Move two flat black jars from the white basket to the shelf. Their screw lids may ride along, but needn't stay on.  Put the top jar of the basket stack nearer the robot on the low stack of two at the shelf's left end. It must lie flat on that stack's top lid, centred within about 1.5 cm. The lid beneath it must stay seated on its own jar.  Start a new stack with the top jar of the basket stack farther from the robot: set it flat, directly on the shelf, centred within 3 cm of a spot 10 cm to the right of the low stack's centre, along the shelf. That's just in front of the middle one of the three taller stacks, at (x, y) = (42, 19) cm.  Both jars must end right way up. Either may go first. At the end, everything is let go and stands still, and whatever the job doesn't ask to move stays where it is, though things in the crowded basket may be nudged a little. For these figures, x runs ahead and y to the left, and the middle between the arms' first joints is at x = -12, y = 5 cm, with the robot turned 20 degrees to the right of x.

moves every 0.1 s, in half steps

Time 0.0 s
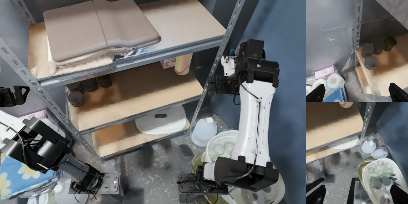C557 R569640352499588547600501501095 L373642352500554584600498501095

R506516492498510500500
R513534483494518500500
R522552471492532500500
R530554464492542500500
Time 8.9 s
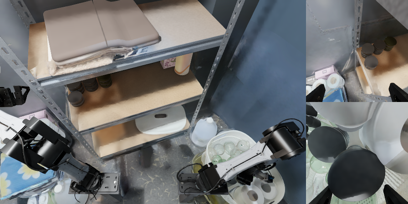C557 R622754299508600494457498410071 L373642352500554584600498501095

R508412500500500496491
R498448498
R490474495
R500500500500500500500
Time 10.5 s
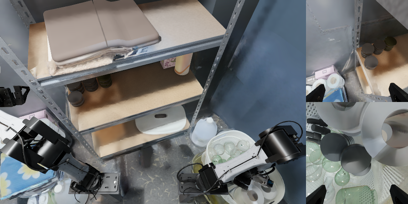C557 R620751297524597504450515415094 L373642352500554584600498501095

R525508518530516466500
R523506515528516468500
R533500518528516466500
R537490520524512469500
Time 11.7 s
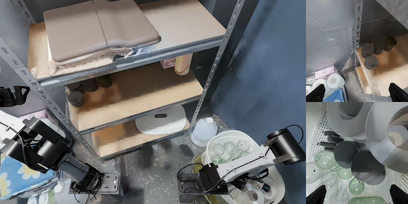C557 R622753299542589514447537424094 L373642352500554584600498501095

hold
hold
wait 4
R518510503502498492500
R538518506503496486500
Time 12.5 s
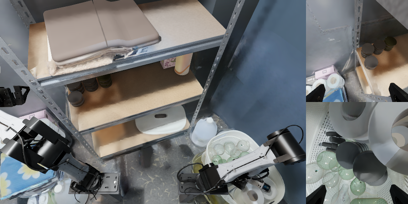C557 R624753299544589515447539424094 L373642352500554584600498501095

R536538504503496488500
R528546500503496490500
R514548495500498494500
R506548494
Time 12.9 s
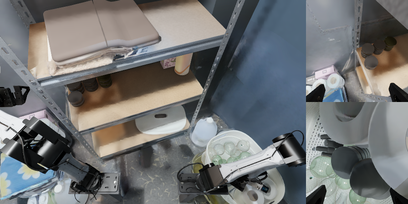C557 R626762299545588516448540425094 L373642352500554584600498501095

R504540496498496496500
R504536496498496498500
R504530496
R504530496
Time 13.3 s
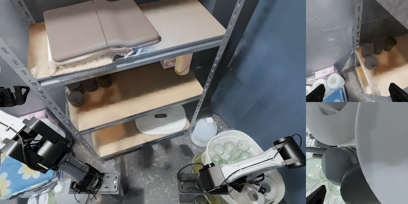C557 R627768299545588516448540425094 L373642352500555584600498501095

R502528498
R498532500
R492530504500496506500
R490526505502496508500
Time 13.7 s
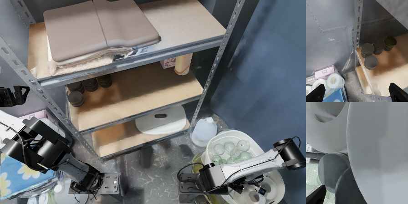C557 R628770297547587514448540425094 L373642352500555584600498501095

R490520507504496508472
R490510503502496504472
R490508501500498504484
R490508501
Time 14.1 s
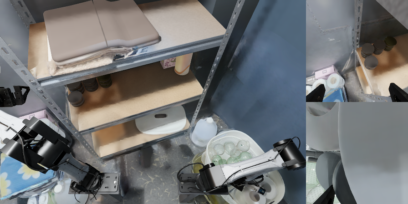C557 R628771298546587515448541425067 L373642352500555584600498501095

R490508499
R490506499
R482492497498500506500
R478478495494502506500
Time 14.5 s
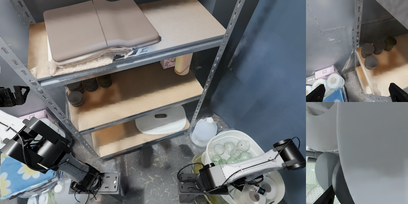C557 R628772298546587515448541425067 L373642352500555584600498501095

R476466497494502508500
R480456499494504506500
R490452503494506506500
R490450505492506506500
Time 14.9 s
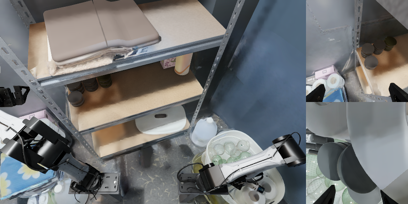C557 R624766299541590514447537423067 L373642352500555584600498501095

R485444509491504511500
R481440511489504513500
R489424509487502515500
R493412510485500517500
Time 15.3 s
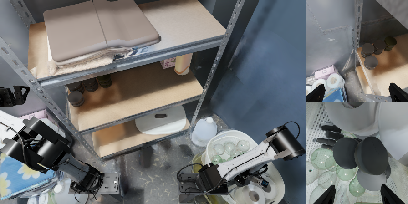C557 R624755303538591513448533422067 L373642352500555584600498501095

R496408504485500517500
R500412502483500517500
R490448493485500517500
R479480485485502517500
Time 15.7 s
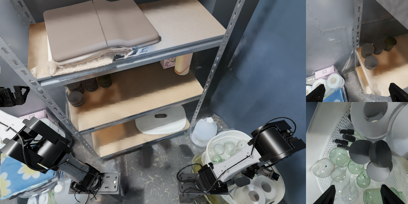C557 R628743306535593512448529420067 L373642352500555584600498501095

R471500480487504513500
R481498485490504507500
R495494490494502502500
R500492492
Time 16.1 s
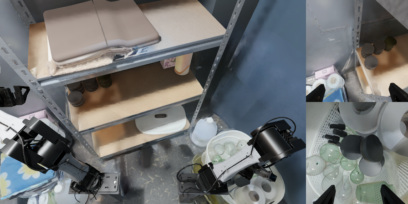C557 R624744305529595508447523419067 L373642352500555584600498501095

R504490496
R508488498
R508490500
R506494502
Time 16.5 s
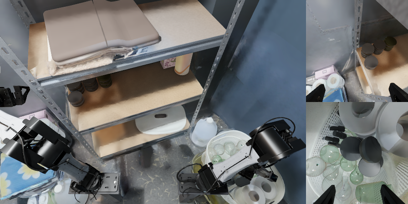C557 R624743304530595507446522419067 L373642352500555584600498501095

hold
hold
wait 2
R504502500498510500527
R504504500496520500527
